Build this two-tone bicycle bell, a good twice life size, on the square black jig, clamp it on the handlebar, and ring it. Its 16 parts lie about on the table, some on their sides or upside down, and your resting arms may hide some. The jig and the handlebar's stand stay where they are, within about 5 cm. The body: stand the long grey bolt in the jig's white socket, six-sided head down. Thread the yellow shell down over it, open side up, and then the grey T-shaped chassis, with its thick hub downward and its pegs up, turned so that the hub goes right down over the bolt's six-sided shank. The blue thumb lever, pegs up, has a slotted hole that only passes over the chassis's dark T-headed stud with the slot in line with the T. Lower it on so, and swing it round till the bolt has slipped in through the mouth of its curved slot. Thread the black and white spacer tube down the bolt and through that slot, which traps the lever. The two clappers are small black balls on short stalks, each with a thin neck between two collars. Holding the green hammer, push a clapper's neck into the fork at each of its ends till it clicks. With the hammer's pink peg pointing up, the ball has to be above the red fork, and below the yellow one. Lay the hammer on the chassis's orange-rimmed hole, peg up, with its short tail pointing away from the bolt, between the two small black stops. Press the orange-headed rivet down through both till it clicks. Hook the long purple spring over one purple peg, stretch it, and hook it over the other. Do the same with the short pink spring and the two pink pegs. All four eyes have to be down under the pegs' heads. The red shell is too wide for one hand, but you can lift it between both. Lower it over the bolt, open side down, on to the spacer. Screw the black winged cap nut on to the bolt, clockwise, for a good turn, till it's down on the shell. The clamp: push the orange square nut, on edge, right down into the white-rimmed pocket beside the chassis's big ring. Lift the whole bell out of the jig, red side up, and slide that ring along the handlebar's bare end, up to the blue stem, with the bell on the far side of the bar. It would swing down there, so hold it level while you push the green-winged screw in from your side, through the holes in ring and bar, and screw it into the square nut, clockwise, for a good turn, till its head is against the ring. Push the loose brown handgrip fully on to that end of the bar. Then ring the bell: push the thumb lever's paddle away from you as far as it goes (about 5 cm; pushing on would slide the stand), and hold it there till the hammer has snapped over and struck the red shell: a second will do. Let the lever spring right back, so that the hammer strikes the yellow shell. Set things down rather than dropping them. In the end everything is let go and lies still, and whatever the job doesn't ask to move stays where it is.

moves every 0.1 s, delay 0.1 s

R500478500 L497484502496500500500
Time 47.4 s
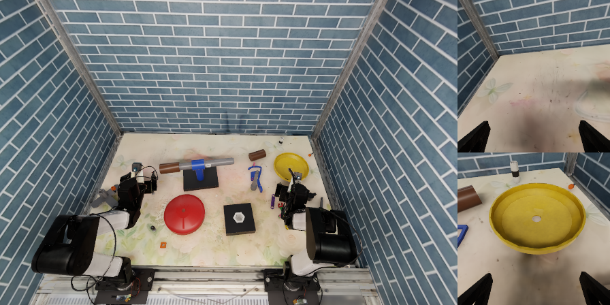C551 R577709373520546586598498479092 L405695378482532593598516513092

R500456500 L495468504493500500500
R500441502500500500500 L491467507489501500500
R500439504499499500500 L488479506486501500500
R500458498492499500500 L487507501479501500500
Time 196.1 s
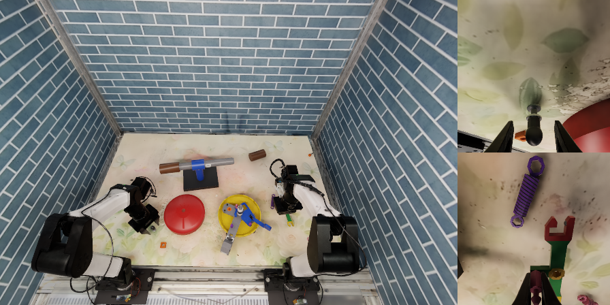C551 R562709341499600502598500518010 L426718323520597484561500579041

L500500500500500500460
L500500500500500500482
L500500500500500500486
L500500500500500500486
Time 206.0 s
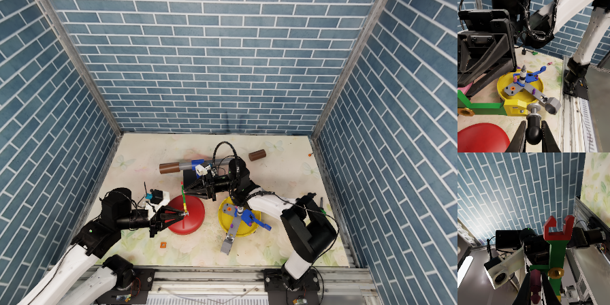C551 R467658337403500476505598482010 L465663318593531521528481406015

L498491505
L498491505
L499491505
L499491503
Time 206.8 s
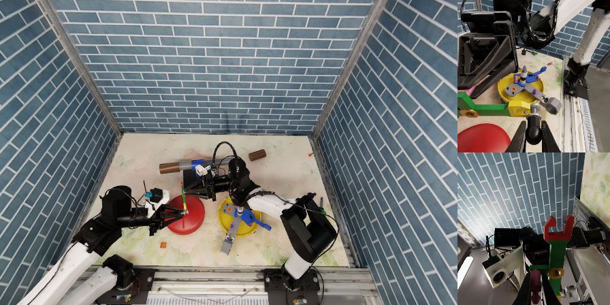C551 R467658337403500476505598482010 L465662319593530521527481406015

L500497501
hold
hold
hold
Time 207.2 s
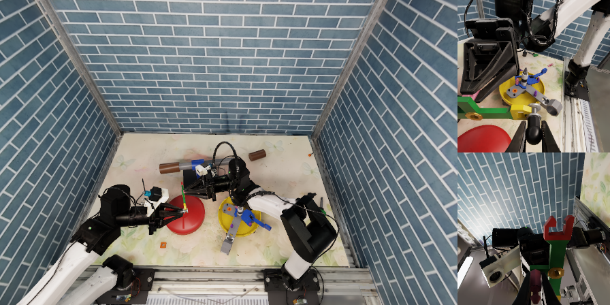C551 R467658337403500476505598482010 L465661320593530521527482406015

L499501502
L498501505
L498502507
L498502507
L498500506
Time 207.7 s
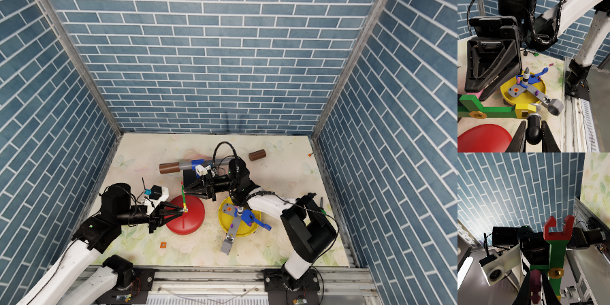C551 R467658337403500476505598482010 L465662321593530521527481406015

L498501508
L498501510
L498501510
L498501509502498502490
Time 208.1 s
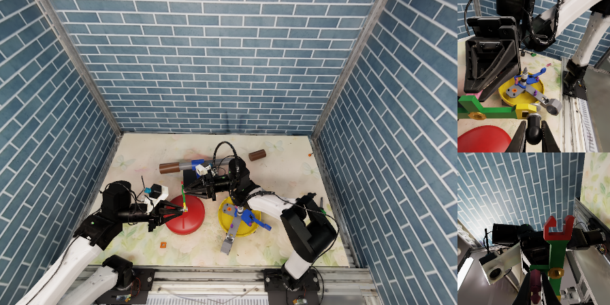C551 R467658338403500477505598482010 L464662321594529518524479405015

L498501508502497502490
R500500498 L498501508502497502490
R500500498 L498501508502496501490
R500500498 L498501508502496501490
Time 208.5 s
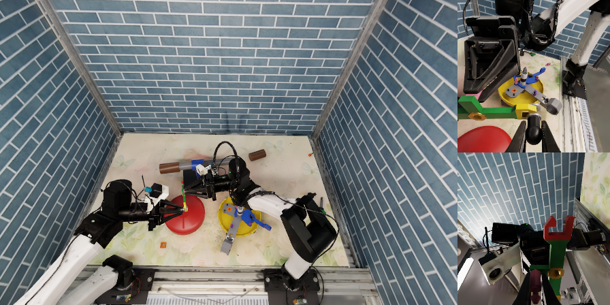C551 R467658338403500477505598482010 L464662322594530517523479405015

R500500498 L498501508502496501490
R500500498 L498501507502496501490
R500500498 L498501507502497501490
R500500498 L498501507502497501490
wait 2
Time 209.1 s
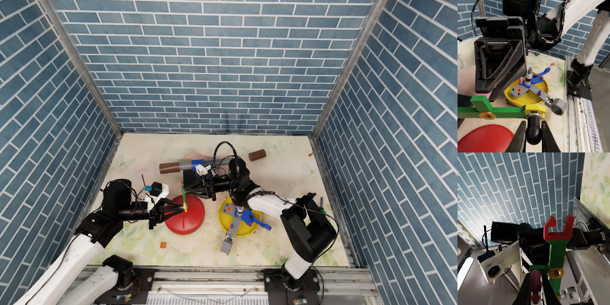C551 R467658338403500477505598482010 L464662324593530520527481406015

hold
L500500499500500500514
L500500499500500500513
L500500499500500500510
L501500496
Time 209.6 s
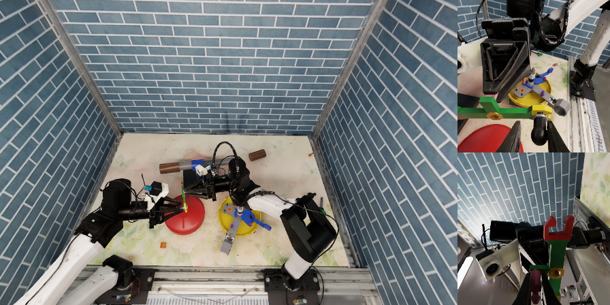C551 R467658337403500476505598482010 L464662325593531522529483406026

L501500495
L501500495
L501500496
L501500496
L501500496
L501500496
L501501497
L501501497
L501501497
L500501498
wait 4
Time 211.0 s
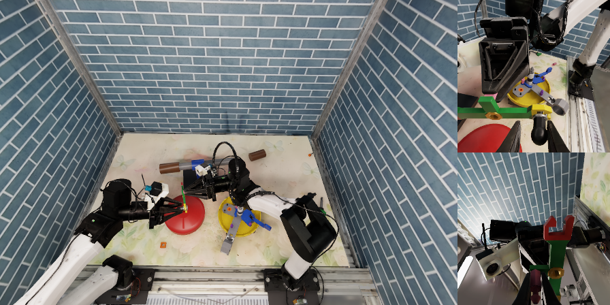C551 R467658337403500475505598482010 L464662324593531522528482406026

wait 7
L487496497
L473492495
L465500501501498500500
L465511506503497501500
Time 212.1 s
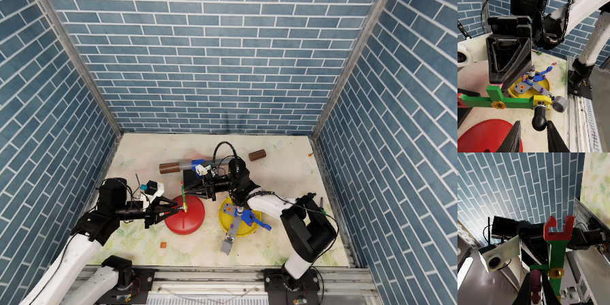C551 R467658338403500477505598482010 L458661325592531524530480407026

L472521505502499501500
L475527508502499501505
L476531511503499501505
L476533513504498500500
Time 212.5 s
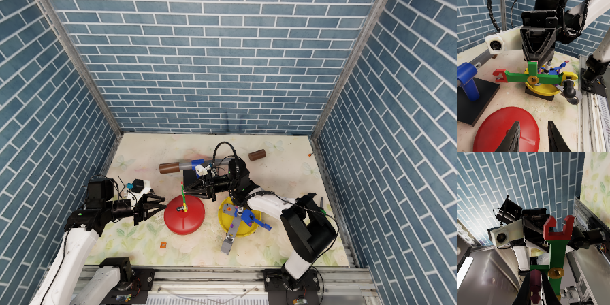C551 R467658337403500476505598482010 L447666330590531532538484409029

L484526508503499500500
R501501500505503501492 L484524509504499500500
R502502501510505502492 L481524511505498500500
R503503501513506502492 L476529516504496500500
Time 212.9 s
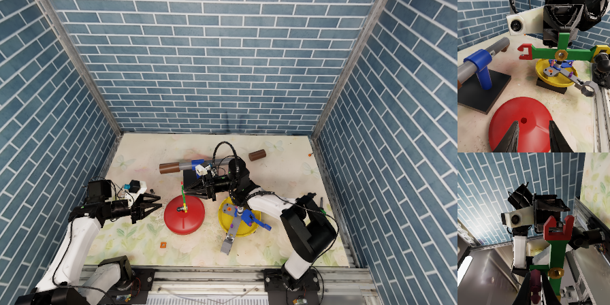C551 R467658337403500476504599484010 L440674336588532536542486410030

R503502500511506502492 L482525511503497499500
R504500500512507502492 L483524512504497500505
R504499499513508503492 L481523514506496500505
R505499499515509503492 L476527518506495500500
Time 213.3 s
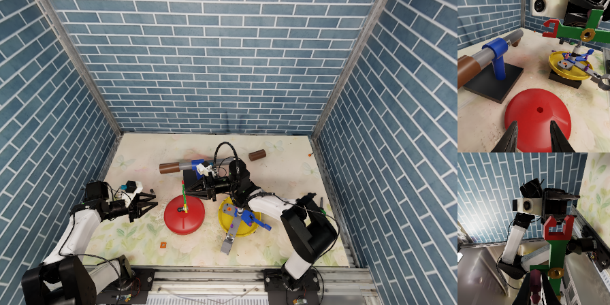C551 R467660338402501479502600495010 L433682341585532542548488413034

R503499499512507503492 L482523513504496499500
R503498499514507503492 L482522513505497500500
R503497499515508503492 L480522515506496500500
R504498498517509503492 L475528518505494500500
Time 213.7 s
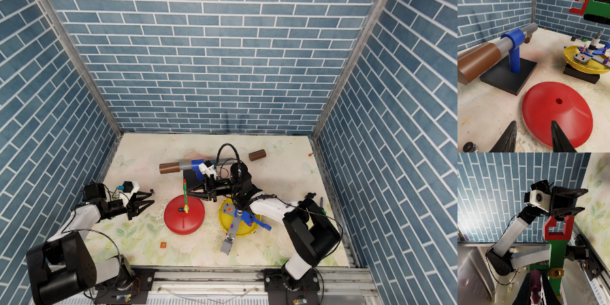C551 R468661338401502485500600507010 L426690347582531548553491416035

R503496498514507503492 L482522513504496500500
R503496499515507503492 L482522513505496500505
R503497500515508503492 L480523516505495500505
R504498499517509503492 L475529518504494499500
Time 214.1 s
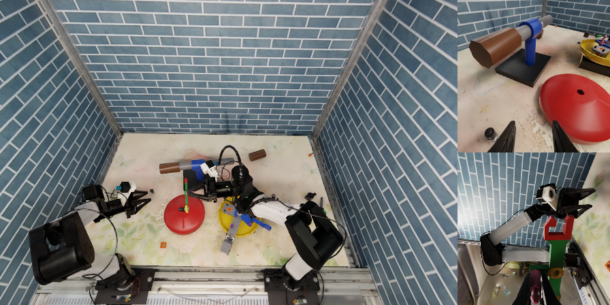C551 R469662338400502490500598520010 L419697352579530554558494419038

R504496499514507503492 L481522513503495499500
R504495500515508502492 L481521514504495499500
R504495500516508502492 L479521516504495499500
R505496499517509502492 L475528519503493498500
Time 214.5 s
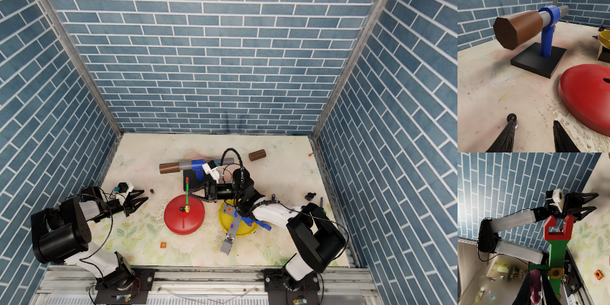C551 R469662338400501497500594534010 L411706359575529560563499422039

R504497499514507502492 L480522514502495498500
R505498500517509501492 L488508510503497499500
R505498501521510501492 L494499506503499500500
R506499500525512500492 L497498503
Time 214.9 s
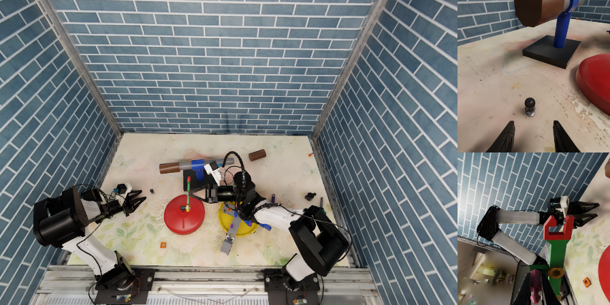C551 R470663338400501502502589545010 L406712362572528563566500425039

R507499500527513500492
R507499501528513499492 L499500499499499497500
R508499503528513499492 L500500499498499497500
R507498504529514498492 L500501498498500497500
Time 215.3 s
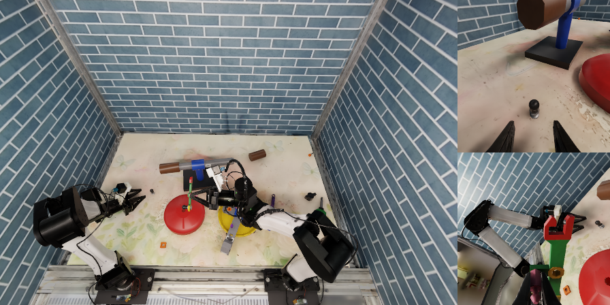C551 R471665337401502511508576565010 L406711363572528564566501425039

R508499503529514498492 L501501498
R508498503528514497492 L501502498
R509498504528514496492 L501502498
R509497504528514495492
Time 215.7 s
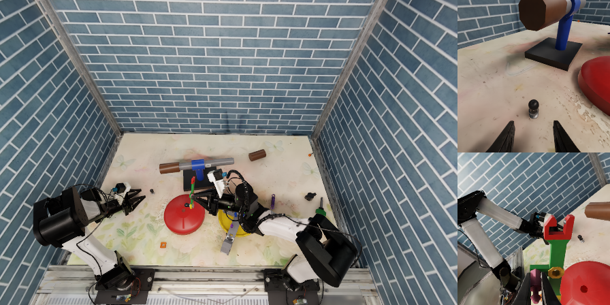C551 R473666337402502521518556581010 L406711362572527564567499425039

R509498503528514495492
R509499503528514494492
R510500504527514493492
R510499505527515492492
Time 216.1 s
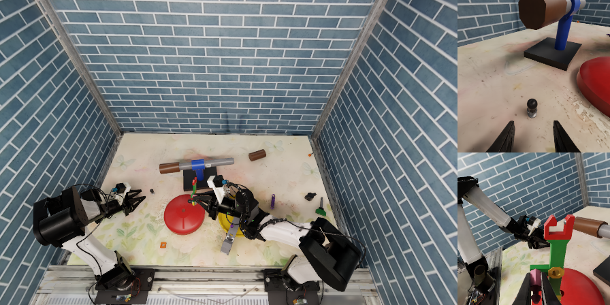C551 R474668337405502532531529591010 L406711362572527564566497425039

R511498505527515492492
R511498504527514491492
R511499504526514491492
R511499504526514490492
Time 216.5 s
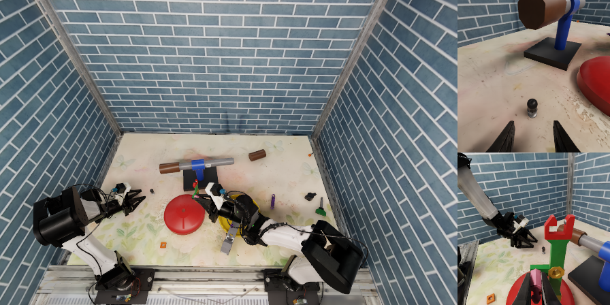C551 R475669337409502541541506591010 L406711362572527564566498425039

R511499504525514490492
R512499504525515489492
R513498504524515489492
R513497504524515488492
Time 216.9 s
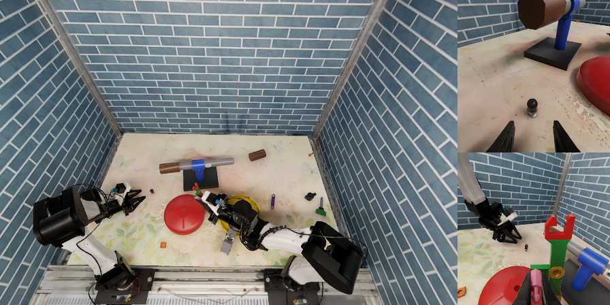C551 R476671337413502550548479585010 L406711362572527564566498425039

R514497505524515487492
R514498505523515487492
R514499505523514486492
R514499504522514486492
